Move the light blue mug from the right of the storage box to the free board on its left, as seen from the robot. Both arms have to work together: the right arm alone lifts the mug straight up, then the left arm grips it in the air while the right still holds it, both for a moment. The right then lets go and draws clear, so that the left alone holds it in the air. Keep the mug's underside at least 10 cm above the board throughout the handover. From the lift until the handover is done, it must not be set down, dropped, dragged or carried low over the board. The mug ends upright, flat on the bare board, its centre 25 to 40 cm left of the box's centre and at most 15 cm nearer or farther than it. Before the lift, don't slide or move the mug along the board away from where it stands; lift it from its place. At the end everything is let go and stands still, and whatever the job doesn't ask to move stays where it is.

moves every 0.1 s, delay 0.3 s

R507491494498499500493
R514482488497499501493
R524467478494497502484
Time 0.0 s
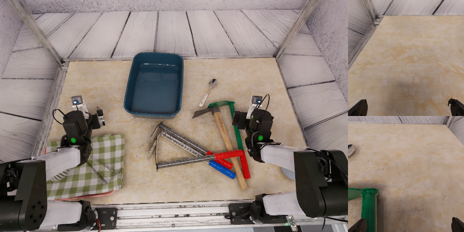C563 R582685351518548586598489486093 L412680350475543586597511523094

R528459472492496502487
R524468467489494502482
R516482463486492503489
R510498461483491503494
R507506457484491504491
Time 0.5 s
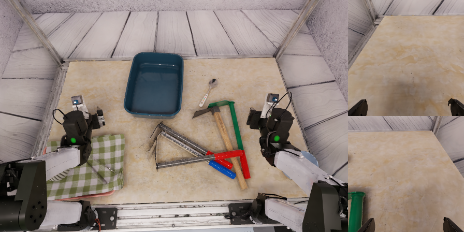C563 R593671346519548586598490483072 L412680350475543586597511523094

R505505456486491504491
R504503458489491504495
R502503458490491504493
R502503458491490504493
R500502460492490503500
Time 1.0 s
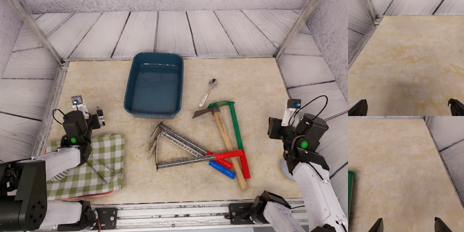C563 R602667331516559579599490487056 L412680350475543586597511523094

R499501460493490503492
R498501460494489503492
R498501461494489504500
R497500462495489504493
R493499467496488504493
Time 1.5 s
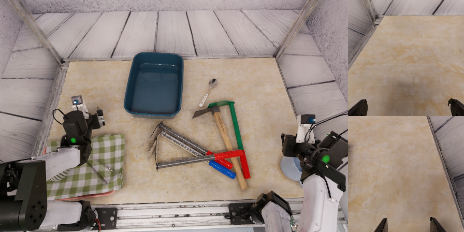C563 R609668314513567573599491490044 L412680350475543586597511523094

R491500472497489504500
R489499478498489504500
R489498485499490504500
R490496488500491504500
R491496491500493504500
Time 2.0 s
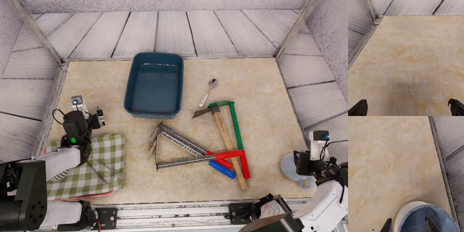C563 R615670299510573568599492494036 L412680350475543586597511523094

R491495492500494504500
R491495493501495503495
R492495494501495503500
R493495494501496504500
R493495495502496504500
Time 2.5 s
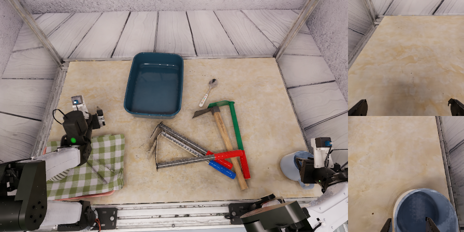C563 R616670294506575566600493499035 L412680350475543586597511523094

R492494497502497504500
R490494500503497504500
R490494503503497504500
R491494503503498504500
R492494503503498504500
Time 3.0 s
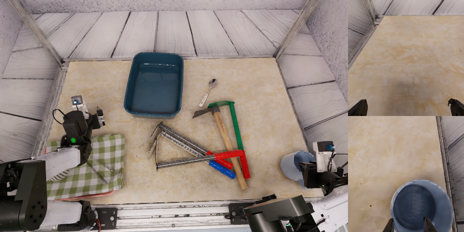C563 R617671291506576564600492501032 L412680350475543586597511523094

R492494503503498504500
R493495503502499504500
R494497502502499503500
R496498501
R498499500
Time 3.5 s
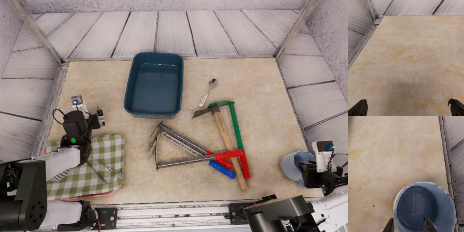C563 R615670291503575566600493503032 L412680350475543586597511523094

hold
hold
hold
hold
R500510503499499500500
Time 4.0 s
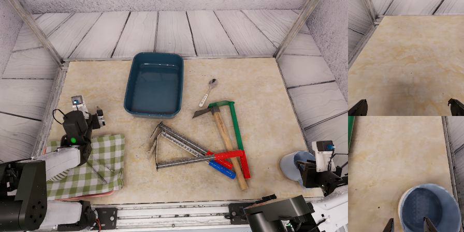C563 R614669291501575567600496503032 L412680350475543586597511523094

R499518505
R499519505499498499500
R497523505
R499520505
R499521505
R499519504
R500515503
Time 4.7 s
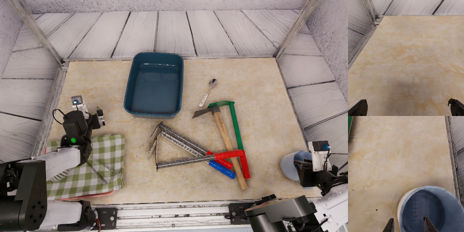C563 R614673293500574567600495506032 L412680350475543586597511523094

R500514502
R500514502
R499517501497501501500
R499518501497501501500
R500515500497501501500
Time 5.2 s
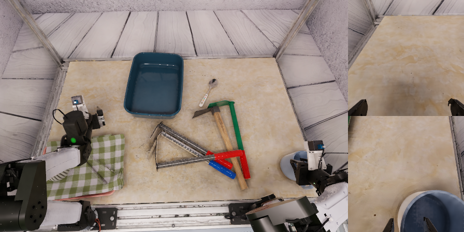C563 R613676295500574568600495506032 L412680350475543586597511523094

R499512499497501500494
R499510499497501500494
R498510498497501500500
R498510498497501500500
R498510497496501501500
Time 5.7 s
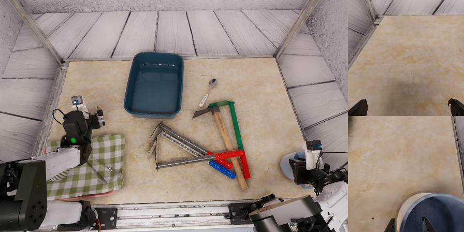C563 R613679296499573568600495507028 L412680350475543586597511523094

R498507498497501500500
R500504498498501500473
R500503499499501500473
R500502498499501500485
R499502499499500501485
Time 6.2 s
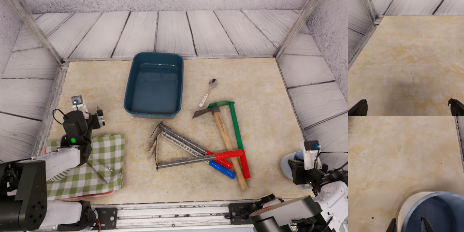C563 R613680296499575567600495506021 L412680350475543586597511523094

R498503498499500501485
R499502499
R499502499
R499502499
R499502499
R499502499
R499502499
R499502499
R499502499
R499502499
R499502499
R499502499
R499502499
R499502499
R499495499 L505493500499503500500
R499488499 L509486499498506500500
R499469499 L517472499497512501491
R499450499 L523458501498516501491
R502428503 L529452502497519502489
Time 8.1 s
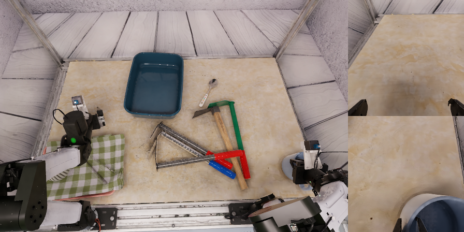C563 R613680296500575566600495505015 L412680349475545586597511522094

R506413507506499495490 L532456499494521502494
R502408509507497494490 L535463495491522502491
R494411509507496496490 L535467493489523502493
R476433511506490499490 L533472491489521502491
R462454513505485500490 L531475491490520502494
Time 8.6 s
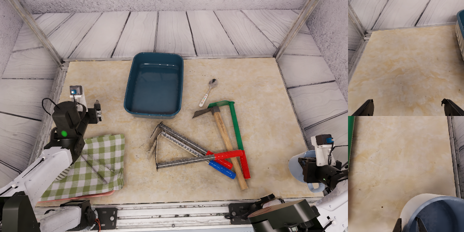C563 R614664294499579561600498504015 L419663350489545589599513506079

R456470514505484501490 L527480490492518501500
R455475514506483499490 L526480491493517501494
R458474515508483496490 L527478492494517501494
R462474517510484495490 L527476493496516501500
R462476517510484496490 L527477494496517500495
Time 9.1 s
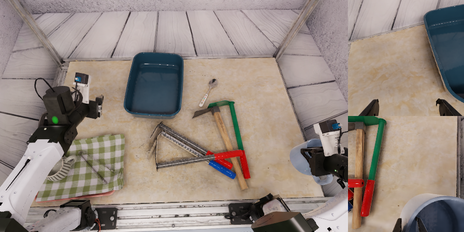C563 R603649296488580559598501519015 L429652350508554584597514482067

R461478518509485497490 L527482493495517500495
R463480518509486498490 L526485494494516501500
R463481519509486499490 L528487494494516501500
R464481520510486499490 L529487494494517501500
R466480522511487499490 L527488493495516500500
